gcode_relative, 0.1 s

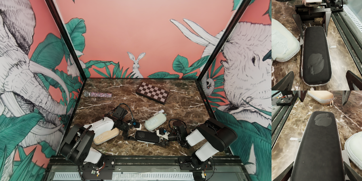R 150 -66 20, 6 90 -43, 100 -6 0, 77. L 166 66 77, -17 -79 -58, -98 20 1, 92. Camera -129 87 894, 63 -2 -78, 0 -100 2

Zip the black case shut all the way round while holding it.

T1 G91 G1 X0.0 Y0.0 Z0.0 A0.0 B0.0 C0.0 S36.0
T2 G91 G1 X0.7 Y-3.7 Z-9.3 A-0.1 B0.0 C0.8 S93.2
